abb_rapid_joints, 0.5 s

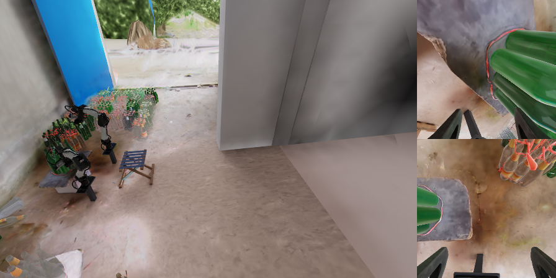R joints -13 77 99 -84 -6 -12, 277 -324 527, 48 0 -88, 1 -100 1, 94. L joints -30 51 48 -58 1 -93, 189 169 376, 42 -26 -87, 78 -40 49, 62. Camera -1187 1599 1693, 0 -82 -58, -100 0 0
T_ROB_R: MoveAbsJ [-12.6,77.2,98.6,-83.6,-6.3,-12.0], vmax, fine, tool0;
T_ROB_R: g_MoveTo 94.0;
T_ROB_L: MoveAbsJ [-29.7,50.7,47.6,-57.5,0.8,-92.6], vmax, fine, tool0;
T_ROB_L: g_MoveTo 62.0;

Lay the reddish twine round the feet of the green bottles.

T_ROB_L: MoveAbsJ [-26.2,48.3,49.3,-64.7,1.4,-87.7], vmax, fine, tool0;
T_ROB_L: g_MoveTo 66.1;
